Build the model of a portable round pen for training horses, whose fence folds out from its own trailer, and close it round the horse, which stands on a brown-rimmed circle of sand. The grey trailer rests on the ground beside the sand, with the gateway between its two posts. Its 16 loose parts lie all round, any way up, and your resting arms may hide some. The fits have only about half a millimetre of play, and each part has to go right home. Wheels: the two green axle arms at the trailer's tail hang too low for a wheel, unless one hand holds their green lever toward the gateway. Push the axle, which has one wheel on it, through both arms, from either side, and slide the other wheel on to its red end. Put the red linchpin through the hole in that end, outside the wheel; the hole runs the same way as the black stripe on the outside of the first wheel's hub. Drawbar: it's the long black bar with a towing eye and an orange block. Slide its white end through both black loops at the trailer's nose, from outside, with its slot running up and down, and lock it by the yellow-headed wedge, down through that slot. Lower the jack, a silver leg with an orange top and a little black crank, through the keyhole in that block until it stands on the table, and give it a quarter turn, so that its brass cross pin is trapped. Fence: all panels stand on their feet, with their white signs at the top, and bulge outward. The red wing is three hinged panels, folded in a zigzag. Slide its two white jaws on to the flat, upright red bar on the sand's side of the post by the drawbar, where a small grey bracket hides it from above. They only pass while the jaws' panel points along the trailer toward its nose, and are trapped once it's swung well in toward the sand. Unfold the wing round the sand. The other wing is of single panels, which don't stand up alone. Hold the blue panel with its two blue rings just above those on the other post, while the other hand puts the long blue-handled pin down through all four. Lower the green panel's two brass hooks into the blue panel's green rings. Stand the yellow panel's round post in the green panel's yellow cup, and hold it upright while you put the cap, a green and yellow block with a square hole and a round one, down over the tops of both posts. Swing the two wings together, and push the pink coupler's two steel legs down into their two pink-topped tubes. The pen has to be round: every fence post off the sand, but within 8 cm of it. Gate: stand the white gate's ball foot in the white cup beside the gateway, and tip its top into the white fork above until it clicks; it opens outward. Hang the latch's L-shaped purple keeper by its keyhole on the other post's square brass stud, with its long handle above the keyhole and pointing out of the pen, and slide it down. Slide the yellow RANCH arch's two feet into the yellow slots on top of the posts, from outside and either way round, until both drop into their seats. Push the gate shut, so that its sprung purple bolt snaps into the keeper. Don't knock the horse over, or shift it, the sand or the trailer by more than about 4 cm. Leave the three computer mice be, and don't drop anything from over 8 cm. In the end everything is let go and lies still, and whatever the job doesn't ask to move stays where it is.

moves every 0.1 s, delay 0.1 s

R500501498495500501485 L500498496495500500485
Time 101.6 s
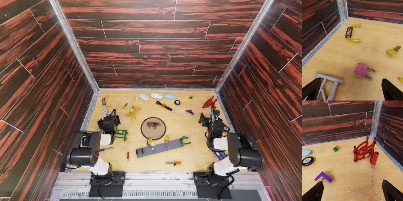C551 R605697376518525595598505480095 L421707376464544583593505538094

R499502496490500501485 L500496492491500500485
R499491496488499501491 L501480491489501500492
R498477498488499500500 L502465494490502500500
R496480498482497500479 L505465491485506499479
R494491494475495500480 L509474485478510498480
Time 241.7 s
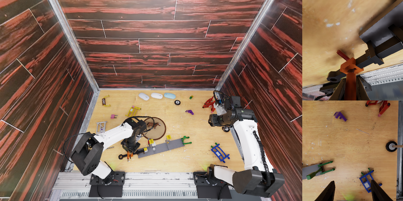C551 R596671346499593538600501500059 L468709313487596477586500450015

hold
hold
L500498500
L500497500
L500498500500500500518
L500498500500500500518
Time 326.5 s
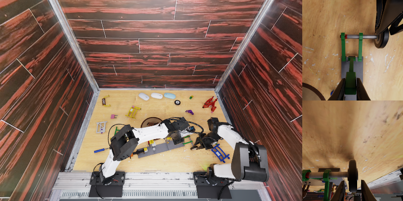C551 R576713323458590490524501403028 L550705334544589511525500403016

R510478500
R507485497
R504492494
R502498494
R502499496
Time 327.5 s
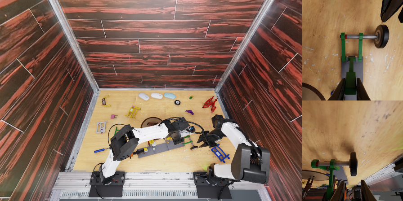C551 R579706323457590490525501403028 L550705334544589511525500403016

L504499499499501504490
L504499500499500507490
L504498501498500508490
L503499501498500508490
L503499501498500507490
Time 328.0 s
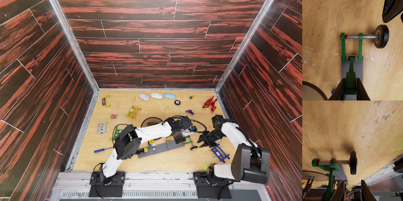C551 R579706323457590490525501403028 L552705334537593509525500403016

L501500501499500504490
hold
L500500500500500501514
L500500500500500500511
L500500500500500500508
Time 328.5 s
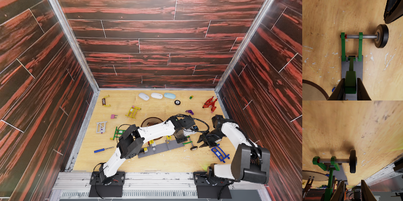C551 R579706323457590490525501403028 L552706334531595507525499403022

L504490502502500497500
L506485503503500495500
L506485503503500495500
L506485503503500495500
L506486503502500495500
L505486502502500496500
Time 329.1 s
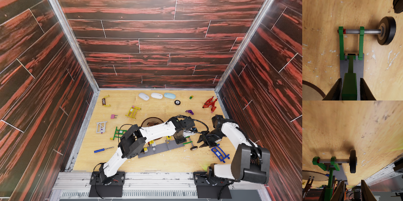C551 R579706323457590490525501403028 L551708334528596507525499403027

L504488501502500496500
L503492501
L502496500
L500502499
L498505499
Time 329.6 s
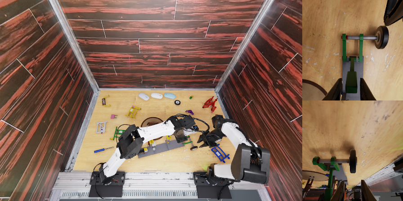C551 R579706323457590490525501403028 L552704335533594509525501403027

L498505499
L498504499
L499503499
L499502499
L499502499
L500502500
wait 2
R507502516507493493540 L494494500499500502500
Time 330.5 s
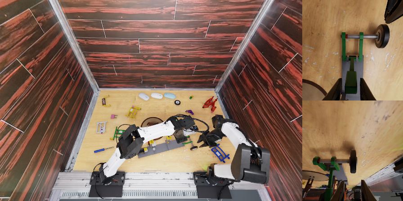C551 R579706323458590490525501403028 L552705334533594509525500403027

R515504533513486486540 L489488500498499502500
R520501558520479478539 L478477508498496502533
R521499576524475474519 L472465516499493500533
R517496586525474472510 L458457532501488498518
R514493588526475472500 L448457544501484498500
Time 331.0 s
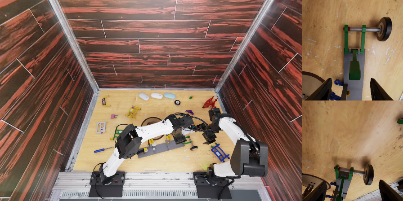C551 R584706339477597501544511411085 L547701336530595509528500404059

R508488589526477472500 L437464546501481499500
R504484591526479472500 L431474543499480501500
R497482593527481472500 L426480534498480502500
R493482594529483473500 L426480530498479501500
R486489593530485473500 L423479525499479501500
